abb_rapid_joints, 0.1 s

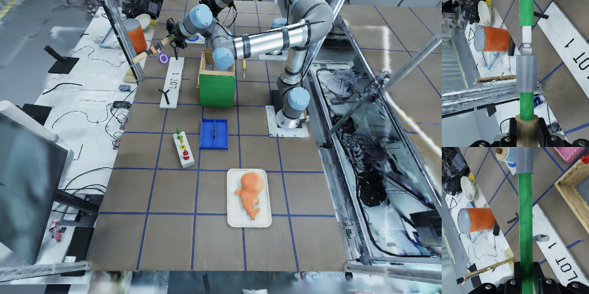R joints 131 -71 65 -93 -135 -194, 541 11 443, 52 -48 -71, -56 44 -70, 13. L joints -80 -98 -92 -42 53 127, 696 190 431, 58 -53 -62, -49 38 -79, 24. Camera 455 1131 1014, -2 -48 -87, -100 -1 3
T_ROB_R: MoveAbsJ [130.5,-70.5,64.6,-92.9,-134.8,-193.7], vmax, fine, tool0;
T_ROB_R: g_MoveTo 12.5;
T_ROB_L: MoveAbsJ [-80.5,-98.0,-91.9,-42.0,52.6,126.8], vmax, fine, tool0;
T_ROB_L: g_MoveTo 23.9;

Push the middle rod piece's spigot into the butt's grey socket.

T_ROB_R: MoveAbsJ [130.7,-70.1,64.0,-92.8,-134.9,-193.7], vmax, fine, tool0;
T_ROB_R: g_MoveTo 0.0;
T_ROB_L: g_MoveTo 0.0;
